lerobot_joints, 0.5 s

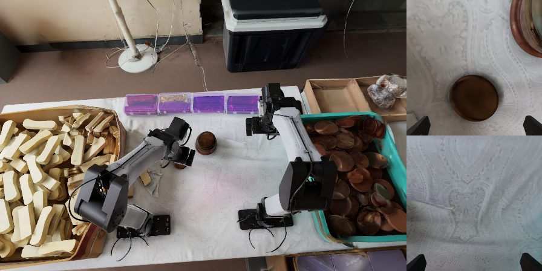R joints -3 86 71 -62 1 1, 306 -247 132, 21 -3 -98, -7 -100 2, 94. L joints -30 87 53 -46 -1 -11, 251 89 55, 17 -8 -98, -32 -95 2, 94. Camera -86 -7 872, 47 -1 -88, -6 -100 -2
{"right_j1.pos": -2.7, "right_j2.pos": 86.3, "right_j3.pos": 70.6, "right_j4.pos": -62.4, "right_j5.pos": 1.2, "right_j6.pos": 0.8, "right_grip.pos": 99, "left_j1.pos": -29.7, "left_j2.pos": 86.6, "left_j3.pos": 53.1, "left_j4.pos": -45.9, "left_j5.pos": -0.6, "left_j6.pos": -11.5, "left_grip.pos": 100}

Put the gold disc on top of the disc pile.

{"right_j1.pos": -3.5, "right_j2.pos": 84.4, "right_j3.pos": 69.6, "right_j4.pos": -61.1, "right_j5.pos": 0.4, "right_j6.pos": -0.2, "right_grip.pos": 100, "left_j1.pos": -30.6, "left_j2.pos": 88.3, "left_j3.pos": 51.6, "left_j4.pos": -44.4, "left_j5.pos": -1.3, "left_j6.pos": -12.1, "left_grip.pos": 100}
